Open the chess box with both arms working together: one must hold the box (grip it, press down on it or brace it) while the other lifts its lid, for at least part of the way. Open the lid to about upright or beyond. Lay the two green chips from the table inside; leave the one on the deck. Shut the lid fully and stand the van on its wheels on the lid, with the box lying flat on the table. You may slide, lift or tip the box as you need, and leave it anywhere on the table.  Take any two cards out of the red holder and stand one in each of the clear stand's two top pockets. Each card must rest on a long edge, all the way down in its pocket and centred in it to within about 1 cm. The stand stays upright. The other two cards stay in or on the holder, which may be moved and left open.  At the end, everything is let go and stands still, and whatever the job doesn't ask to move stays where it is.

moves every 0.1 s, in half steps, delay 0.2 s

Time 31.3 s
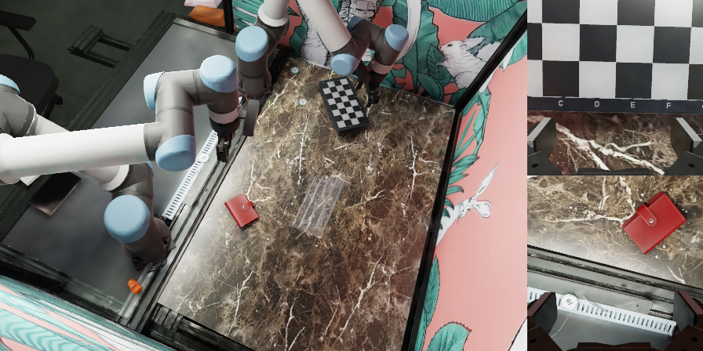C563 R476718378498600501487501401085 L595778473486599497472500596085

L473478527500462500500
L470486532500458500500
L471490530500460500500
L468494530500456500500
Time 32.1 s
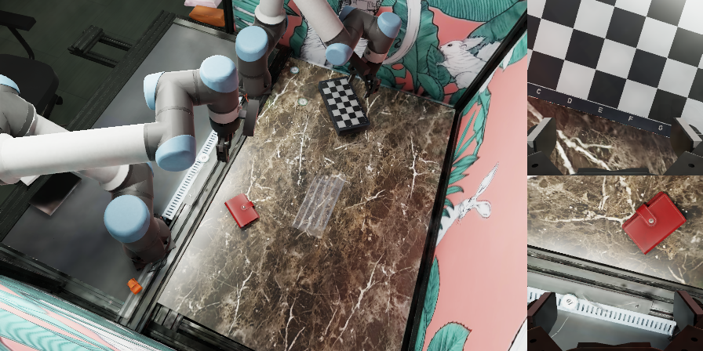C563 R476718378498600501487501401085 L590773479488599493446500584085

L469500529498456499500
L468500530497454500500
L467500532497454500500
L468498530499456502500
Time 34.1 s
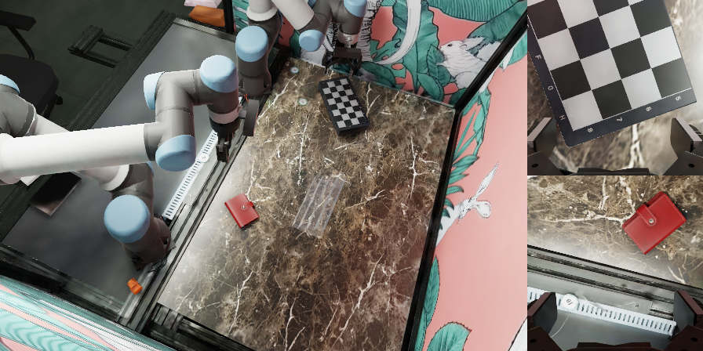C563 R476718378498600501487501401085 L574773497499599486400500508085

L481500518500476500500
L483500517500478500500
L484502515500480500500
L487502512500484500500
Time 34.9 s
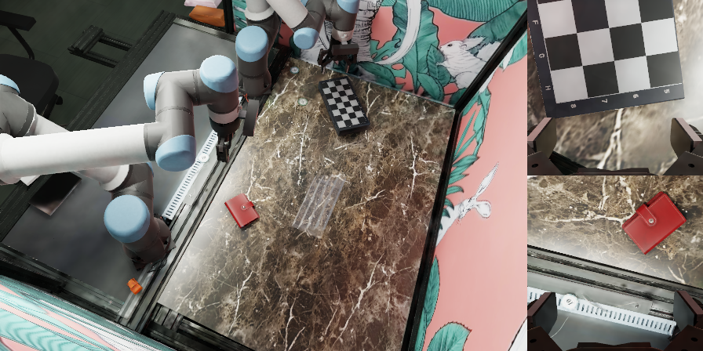C563 R476718378498600501487501401085 L570773501501599486401500490085

L489500509498488499500
L491500508498490499500
L491500508500490500500
L492500506500490500500
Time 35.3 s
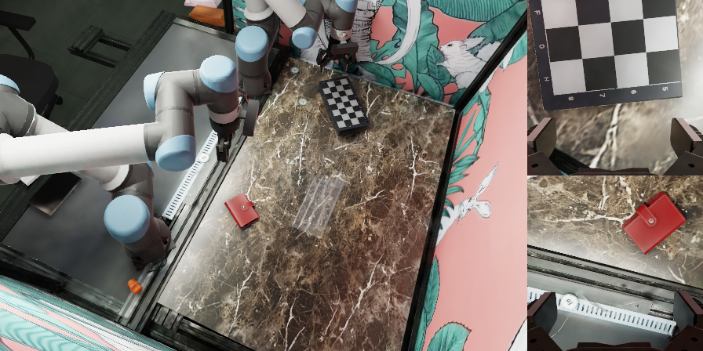C563 R476718378498600501487501401085 L569773502502599486401500485085

L492502506500490500500
L489502506500490500500
L489502506500492500500
L489502506500492500500
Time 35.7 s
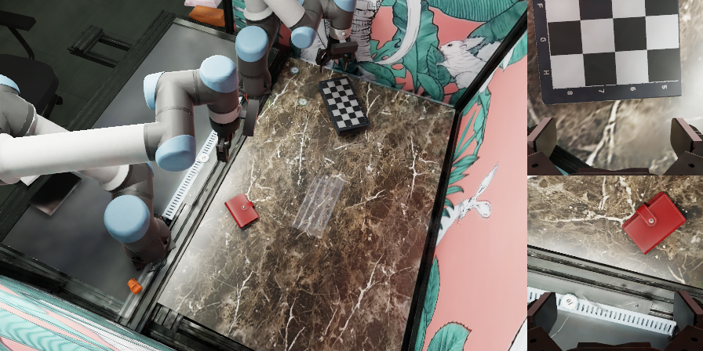C563 R476718378498600501487501401085 L569773503502599486402500481085

L491500508500492500500
L491500508500490500500
L492500506500492500500
L493500505
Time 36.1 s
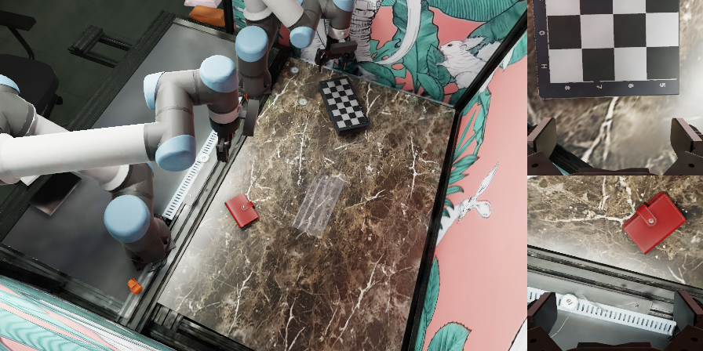C563 R476718378498600501487501401085 L568773503503599486403500477085

L495502503
L495502503
L496502502
hold
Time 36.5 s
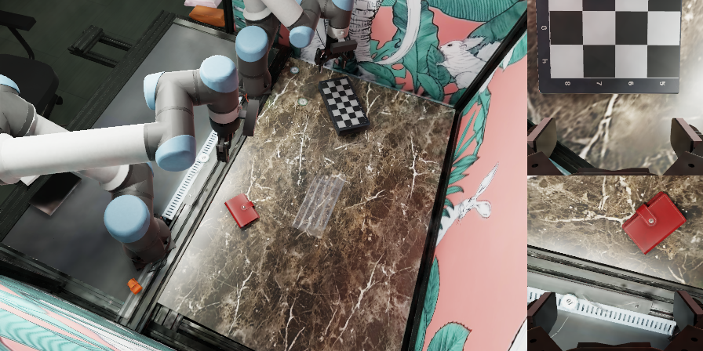C563 R476718378498600501487501401085 L568773504503599487403500475085

hold
hold
hold
hold
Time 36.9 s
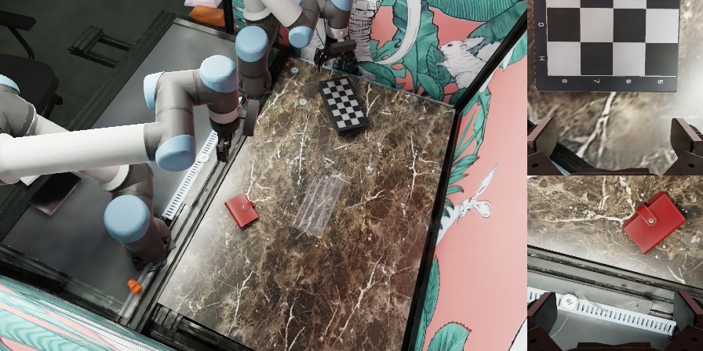C563 R476718378498600501487501401085 L567774504503599487403499474085

R511504502500496500500 L504508498
R522510506500492500500 L505518497
R532514506501488498500 L507528495
R540516509503484500500 L507536495
R543516511503484500500 L507540495
R546516511503482500500 L508542494
R547516510503482500500 L507544492
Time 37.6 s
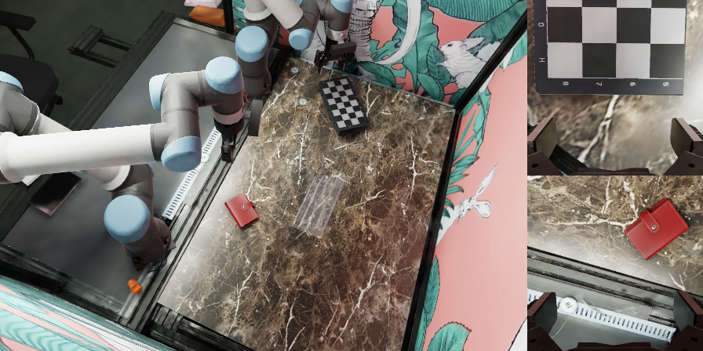C563 R479720379498600502491502400085 L568776504504599486403500474085

R547516510501484498500 L507542492
R547516510501484498500 L505534488
R547516510501484498500 L506526484
R547516510503484500500 L506518481
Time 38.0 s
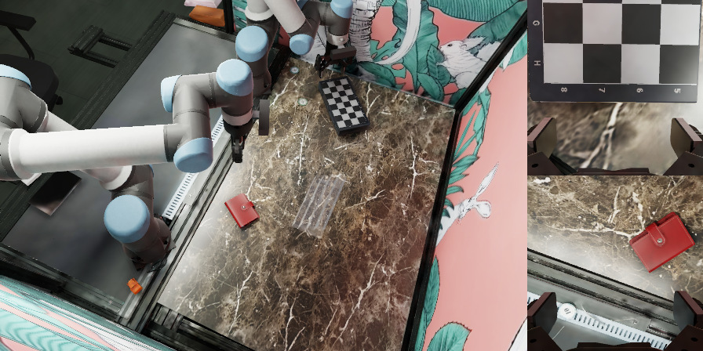C563 R484722380498600503498502400085 L569781503504599486403500474085

R547516510503482500500 L506512478
R549516511503482500500 L507510477
R549518511503482500500 L505508476
R549518511501482498500 L505508476
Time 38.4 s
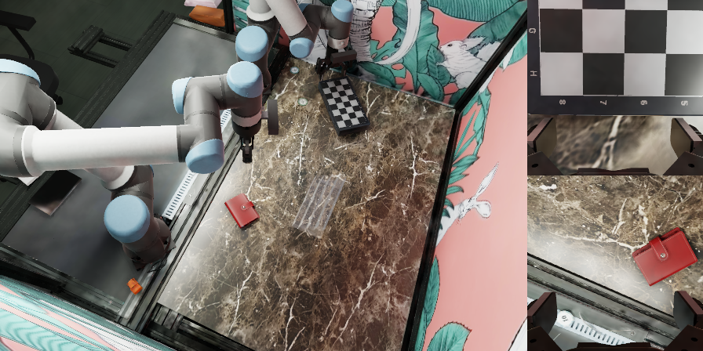C563 R489724381498600503505503400085 L570783502504599486403500474085

R549518511501484498500 L505508476
R547518510501484498500 L507506474
R547516510501484498500 L507506474500502500500
R547516510503482500500 L508504473
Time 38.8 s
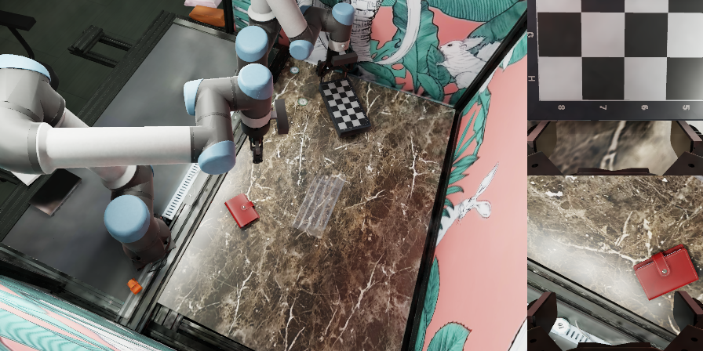C563 R495726383497600504512504401085 L570784499503599486403500474085

R549516511503482500500 L508502473
R549518511503482500500 L508502473
R549518511504482498500 L509500471
R549518511504484498500 L509500471
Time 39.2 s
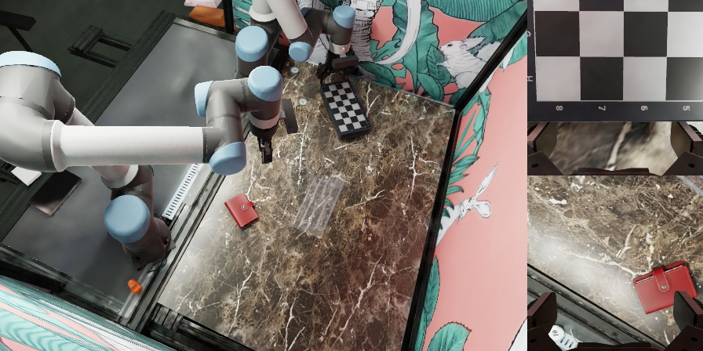C563 R500729384497600504519505402085 L571785496503599486403500475085

R547518510503484497500 L511500470
R547518510501484498500 L511500470
R549518508501484498500 L511500470
R550518509501482498500 L511500470498502499500
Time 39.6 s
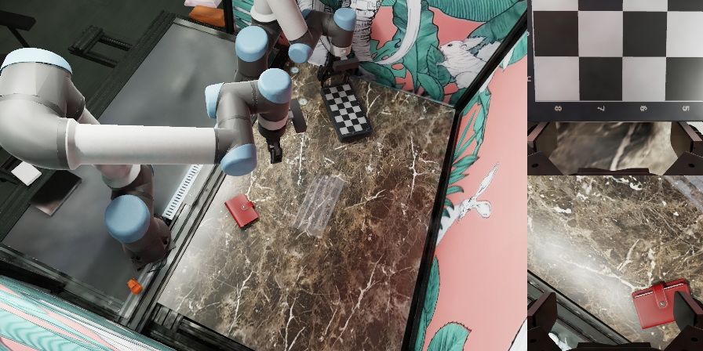C563 R505731385497600505526506404085 L571785493503599487403500475085

R549518511503482500500 L511500470
R549518511503482500500 L511500470
R549518511503482500500 L511500470
R547518510503484500500 L509498468
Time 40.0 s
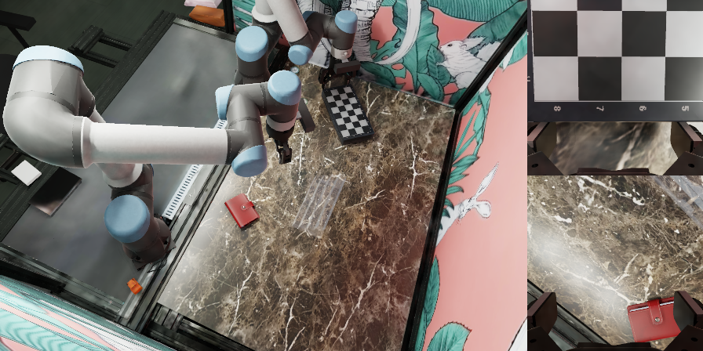C563 R511733386497600506533506406085 L572785490504599486403500475085

R549518508501484498500 L509498468
R549518508503484497500 L509498468
R549518508503484497500 L511500470497500500500
R550518509503484497500 L511500470
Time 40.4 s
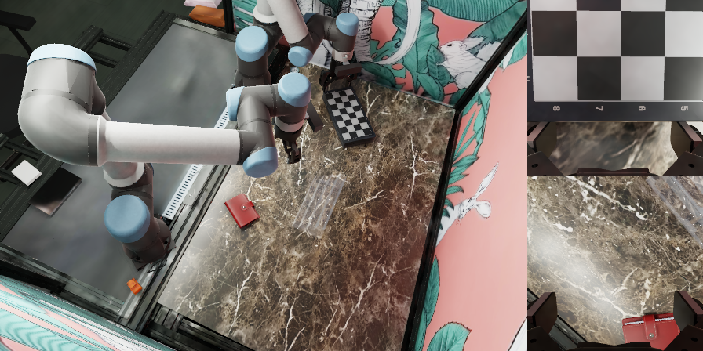C563 R516736388497600506540507409085 L573785487504599486403500475085

R550518509503484500500 L511500470
R550518509503482500500 L511500470
R549518508503482500500 L509498468
R549518508501482498500 L509498468
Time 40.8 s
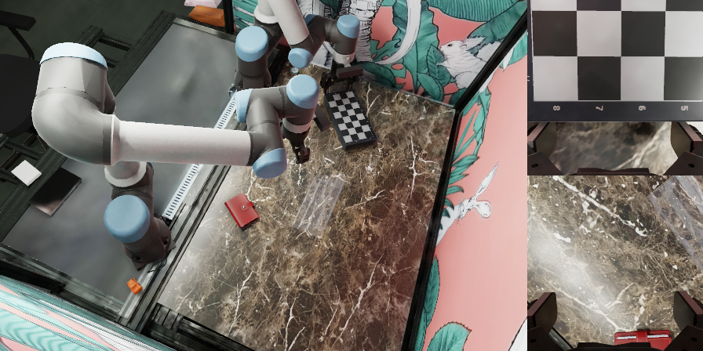C563 R522738389497600507546508412085 L574785485504599485403500475085

R549520508501484498500 L509498468
R539514507501488498500 L510500474
R539514507501488498500 L510500474
R539514507501488498500 L510500474
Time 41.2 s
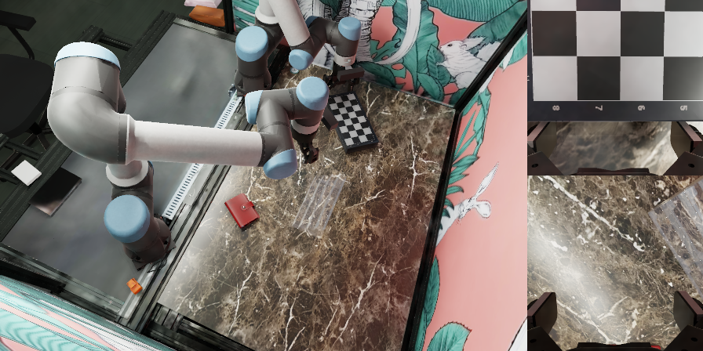C563 R527740390497600508552508415085 L574785481504599485403500475085

R542516510503486497500 L509500471
R545518510504484498500 L509500471
R546520511504484498500 L511500470
R547520510503482500500 L511500470
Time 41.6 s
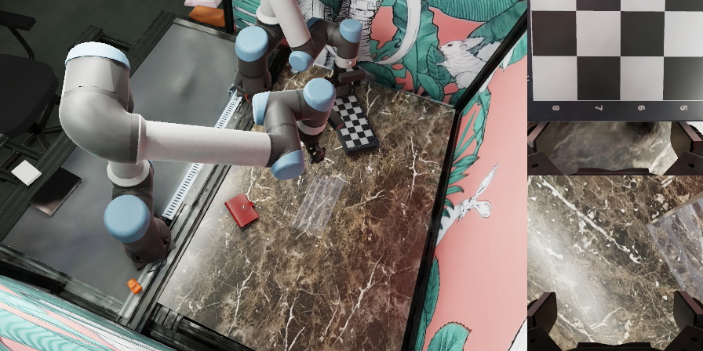C563 R531742391497600508557508418085 L575785479504599485403500475085

R547520510501482498500 L509500468498500499500
R549520508501482498500 L509500468
R537514506501488498500 L508500475
R539514507501488498500 L508498475
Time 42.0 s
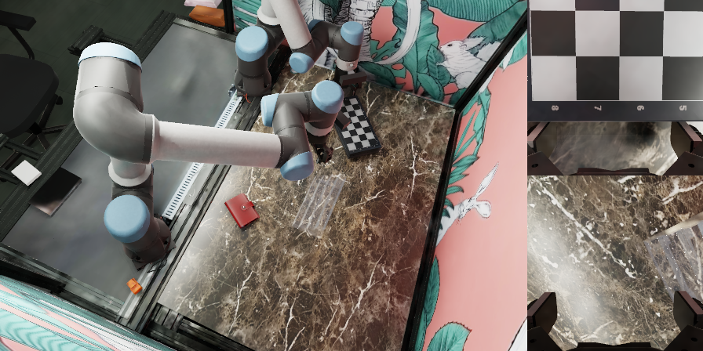C563 R536744392497600509563509422085 L576785476504599485403500475085

R539514507501488498500 L508498475
R543516508504486498500 L508498473
R545518510504484498500 L509500471
R547520510504484498500 L509500468
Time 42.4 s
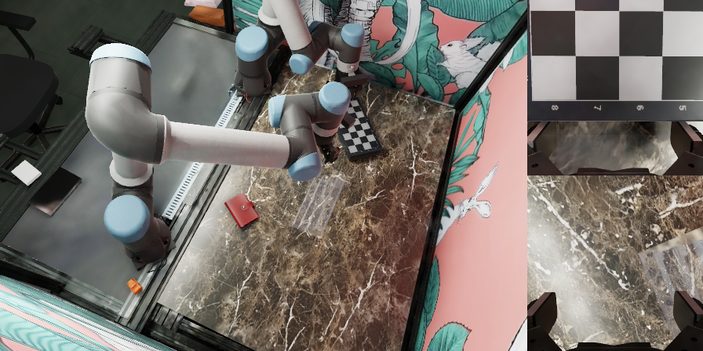C563 R541746393497600509567509426085 L577785474504599484403500474085

R547520510503482497500 L509500468
R549520508501482498500 L509500468497502500500
R549520508501482498500 L509500468
R537516506501488498500 L508500475
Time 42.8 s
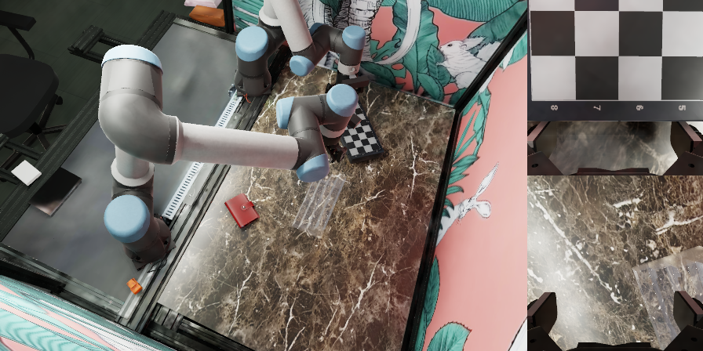C563 R546749394496599510572510431085 L577785471504599484403500474085

R537516506501488498500 L507498483
R537516509501488498500 L508496491496500499500
R540518509501486498500 L505496497
R545520510504484498500 L507494501
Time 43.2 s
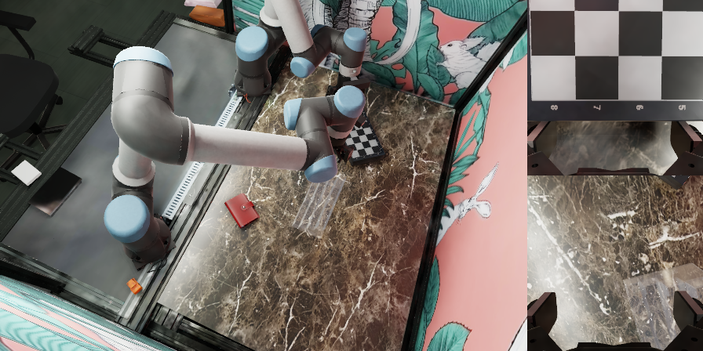C563 R550751395496599511576510436085 L578785468504599484403500475085

R547520510504484498500 L506494505496500499500
R547520510504482498500 L505494507
R547520510503482497500 L505494507496500499500
R549520508501482498500 L505494507494500498500
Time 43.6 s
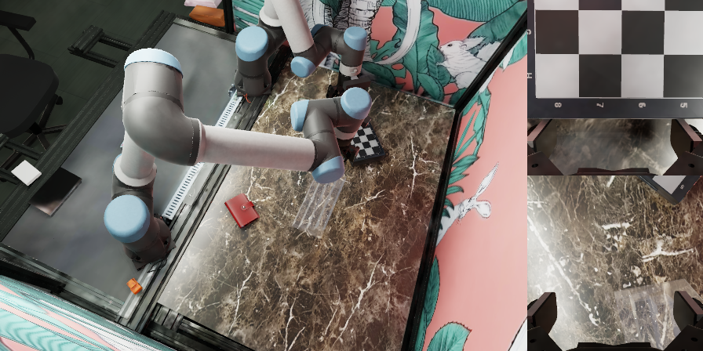C563 R555753396496599512580510441085 L579784469505598482403500475085

R549522508501484498500 L513492509491500498500
R547522510501484498500 L521492510491502498500
R547522510503484497500 L528490511489502498500
R547522510504484498500 L532490512489502498500
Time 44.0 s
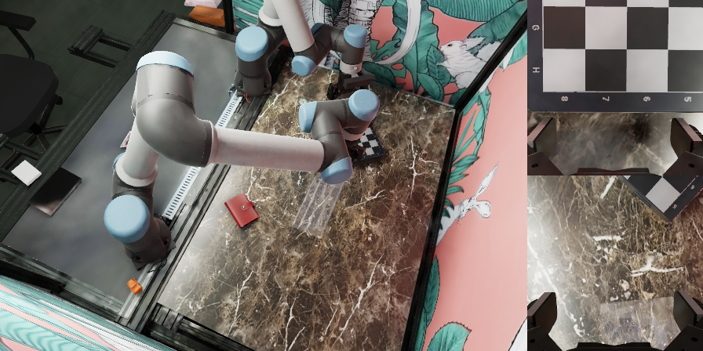C563 R561755397496599512584510447085 L579784470505598480403500475085

R547522510504482498500 L536490510489500498500
R547522510504482498500 L538490512487500497500
R546522508501482498500 L540490512487500497500
R546522508501484498500 L540490512487500497500
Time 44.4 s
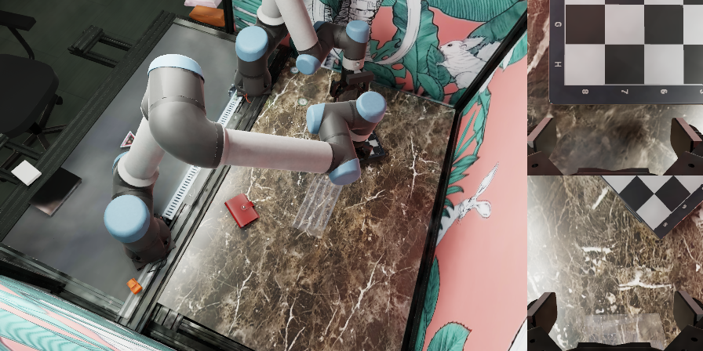C563 R566758399496599513588510453085 L582782471506597476403500475085

R546522508501484498500 L530492508491500498500
R546522508501484498500 L522494506494500498500
R546522508503484497500 L514496502
R546522508503482497500 L508498499
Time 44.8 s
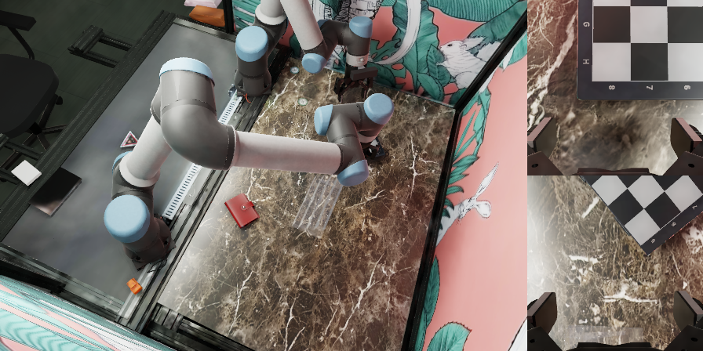C563 R571760400496599513591509459085 L586781473508595471403500475085

R547524510504482498500 L507498498
R547524510504482498500 L505500497
R547524510504482498500 L504500498
R546522508501484498500
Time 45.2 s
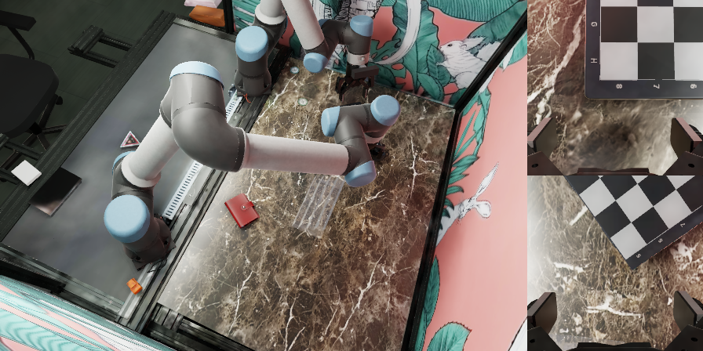C563 R576763401496599514594509466085 L587781473508595470403500475085

R534518506501488498500
R533516505501488498500
R530516505501490498500
R530516505501490498500
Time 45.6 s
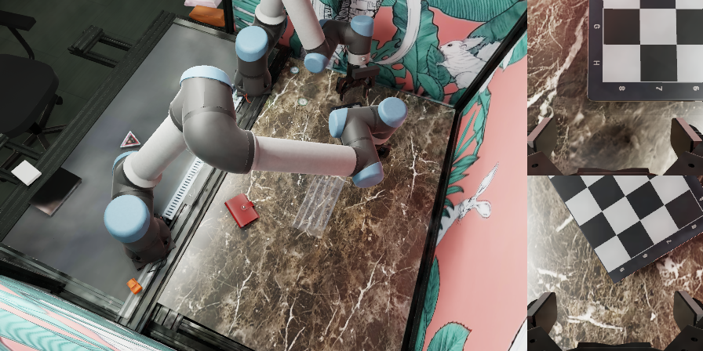C563 R581765402496599515596508472085 L588781473508595470403500475085

R530516505501490498500
R527514505501490498500
R526514504501490498500
R523512504501490498500
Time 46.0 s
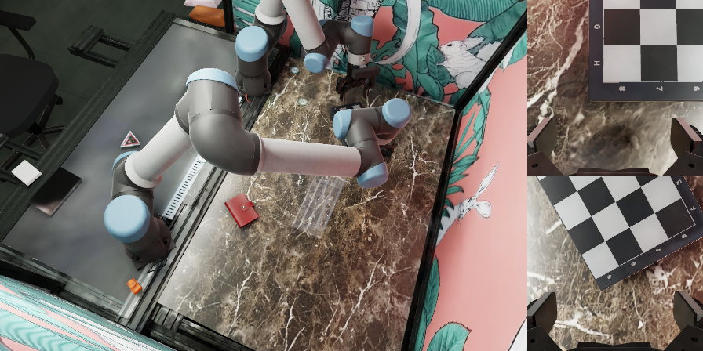C563 R585767403496599515597508476085 L588781473508595470403500475085

R521512503503492500500
R520512504503492500500
R519510503503494500500
R517510502
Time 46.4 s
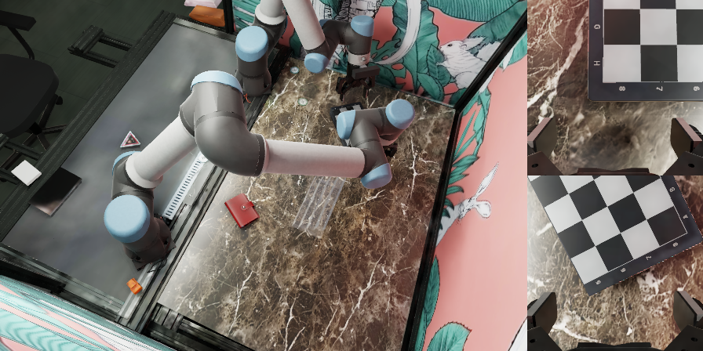C563 R587768404496599516598507480085 L588781473508595470403500475085

R516508500500496500500
R514508499
R514508499500496500500
R511508499
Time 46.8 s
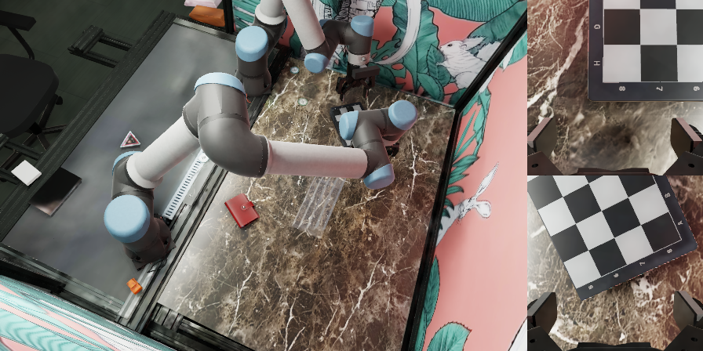C563 R589769404496599516598507483085 L588781473508595470403500475085

R511508499
R510506501500496500500
R510506501
R510506501
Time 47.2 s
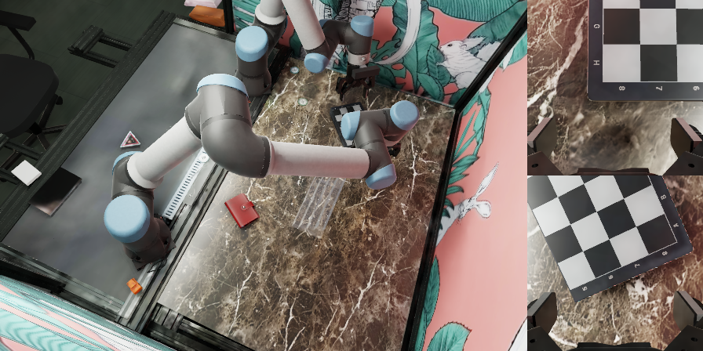C563 R591769404496599516598507484085 L588781473508595470403500475085

R510506501500496500500
R510506501
R508506499
R508506499501496498500
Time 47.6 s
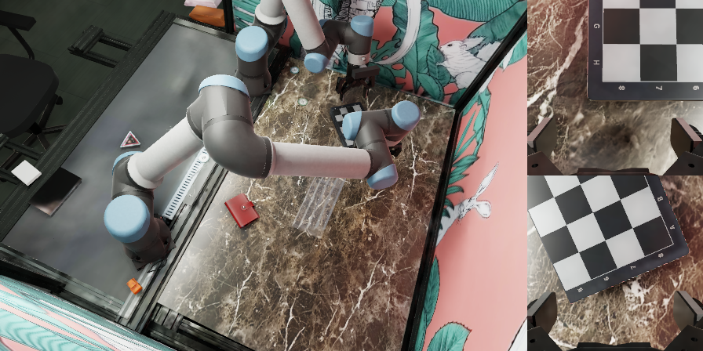C563 R592770404496599516599507485085 L588781473508595470403500475085

R508506499
R507506501
R507506501
R506504500
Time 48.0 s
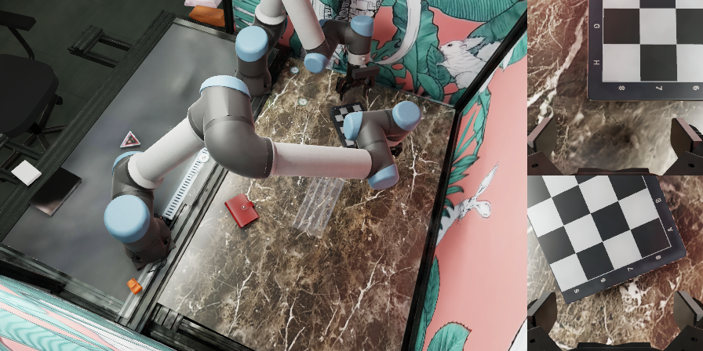C563 R592770405496599516599507487085 L588781473508595470403500475085

R506504500
R504504498
R504502498
R504502498
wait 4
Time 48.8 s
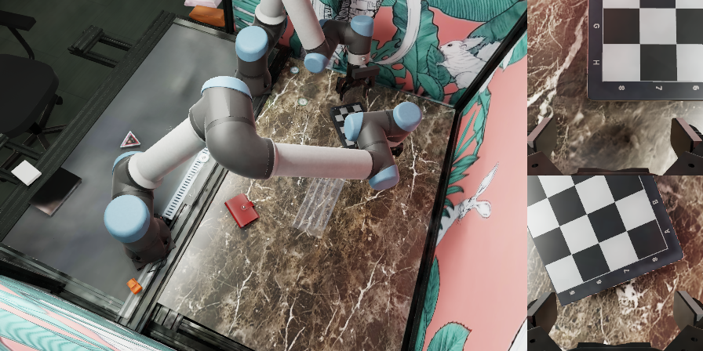C563 R593771405496598517599506487085 L588781473508595470403500475085

hold
hold
R499512502498500499500 L501500498500500500485
R499522504498500496500 L501502498500500500485
R499532507498500493500 L501502498500500500485
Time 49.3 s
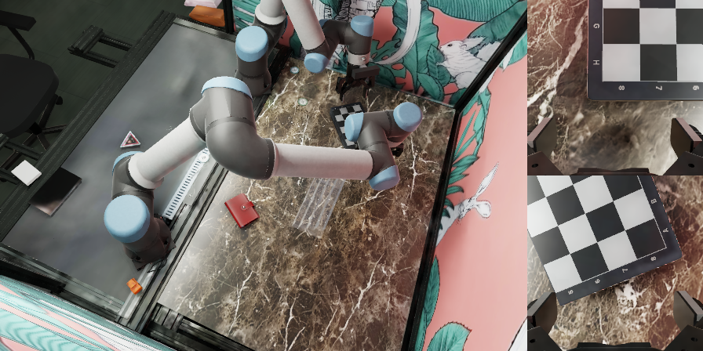C563 R593771405496598517599506487085 L588781473508595470403500475085

R498536509498500493500 L503504497
R498534509498500493500 L503504497500500500495
R496532510500500494500 L503504497500500500484
R496532510 L504504498500500500484
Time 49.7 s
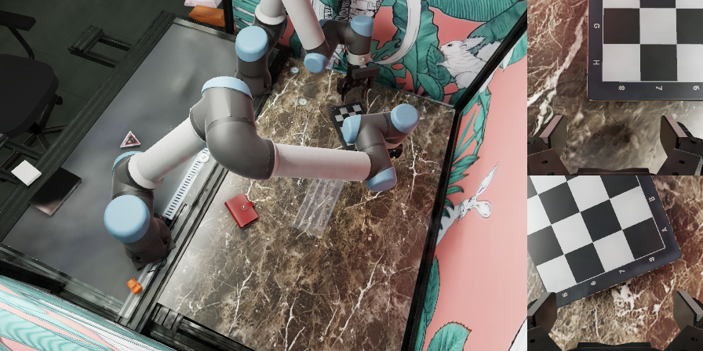C563 R594773405498599516599504487085 L588781473508595470403500475070

R496530510498500496500 L504504498500500500484
R495526509 L504504498
R495526509 L504504498500500500480
R495524509 L505504497500500500485
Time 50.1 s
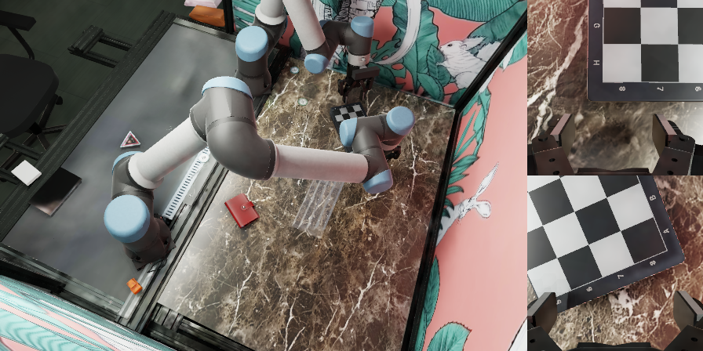C563 R594777405501599516599501487085 L588782473508595470403500475056

R495522509500500497500 L504504498500500500485
R495520509 L505506497500500500469
R493520508 L505506497500500500480
R493518508 L504504498500500500484
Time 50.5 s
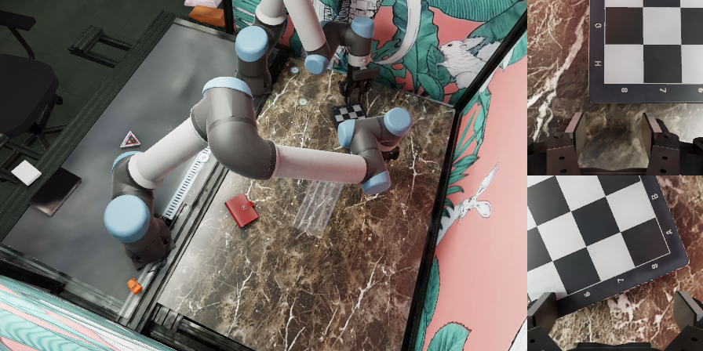C563 R594779405502599516599500487085 L588783473508595470403500475041

R493518508 L504504498500500500469
R493518508 L504504498500500500480
R493518508 L504504498500500500485
R493516508 L504504498500500500485
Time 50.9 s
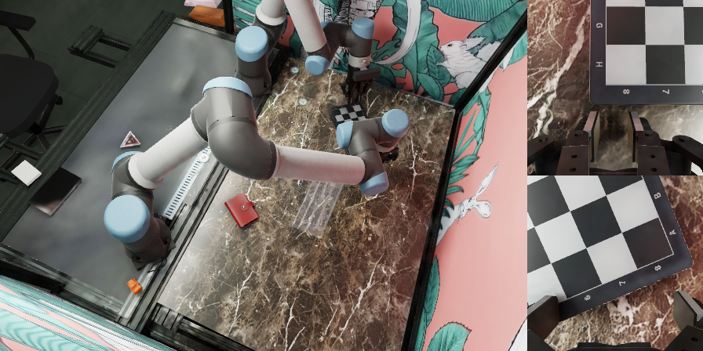C563 R594781406503599516599499486085 L589783473508595470403500475023

R493514508 L504502498
R492510509
R492508512
R492506512
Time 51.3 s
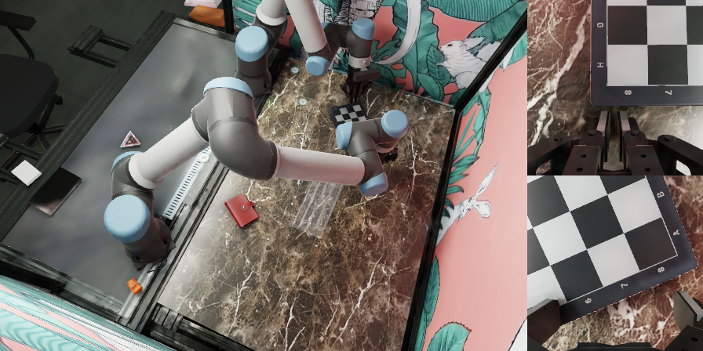C563 R594782406503599516599499486085 L589784473507595471403500475008

R492504512
R494504513
R494502513
R494502513
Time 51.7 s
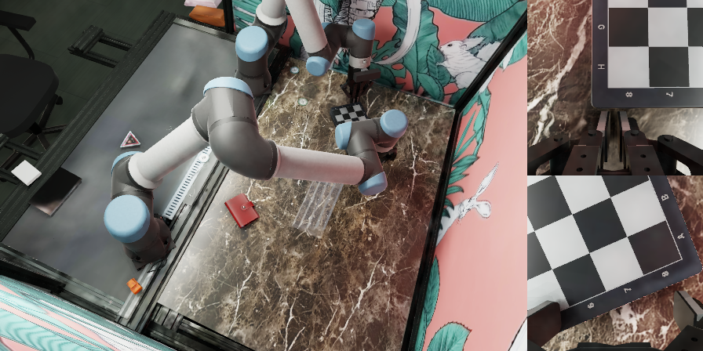C563 R594782407503599516599499486085 L589784472508595471403500475008

R495502512
R495500512
R496500510
R496500510
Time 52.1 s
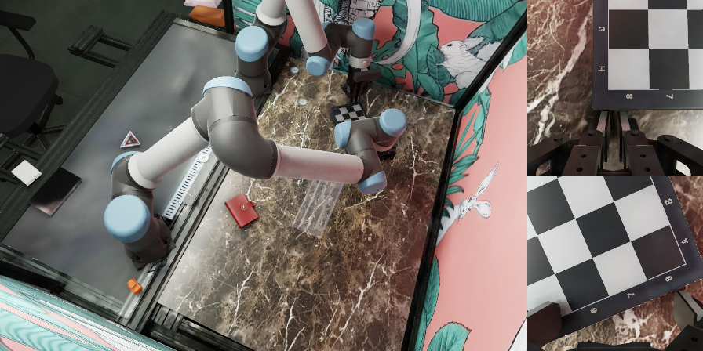C563 R593783408503599516599499486085 L590784472508595470403500475008

R496500507
R498500506
R498498506
R498498506
R498500506
R498500506
R498498506
R498498506
R498498506
R498500506
R498500506
R498498506
R498498509
R496500510
R496498510501500490500
R496498510502500480500
R496496510502502473500
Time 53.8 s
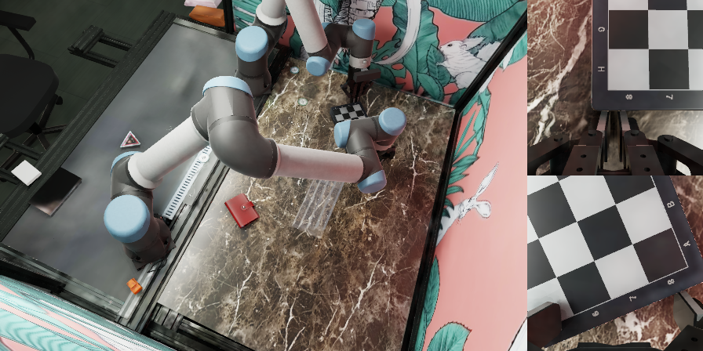C563 R593783408503599516599499486085 L590784472508595471403500475008

R496492510502500470500
R496488510505500470500
R495486509505500473500
R493484508507498477500
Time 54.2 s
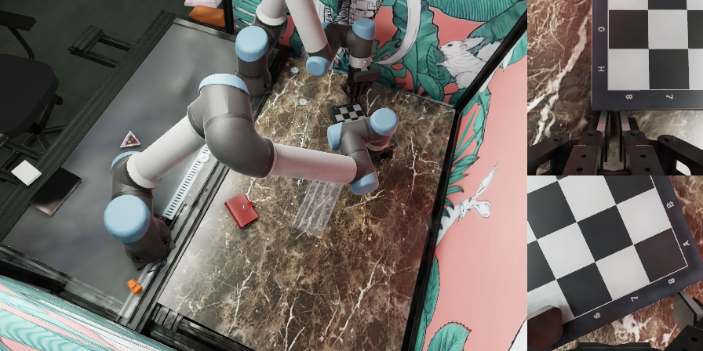C563 R593783409512598516598490485085 L589784473508595471403500475008

R491484508507498483500
R489480506509496487500
R489476506511494491500
R489478504509492502500
